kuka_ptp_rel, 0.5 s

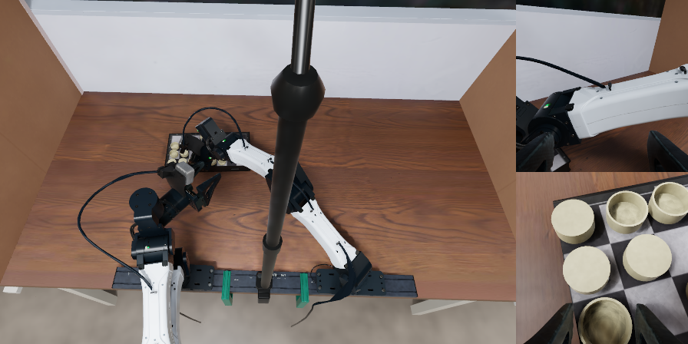R joints 48 153 131 -27 -21 -22, 403 269 61, 16 69 -71, 98 -22 1, 35. L joints 12 17 24 -8 50 -6, 203 156 320, 77 -63 -1, -63 -77 9, 58. Camera -196 21 996, 51 1 -86, 3 -100 1

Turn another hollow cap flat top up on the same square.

R: GRIP(24.1)
L: GRIP(57.6)
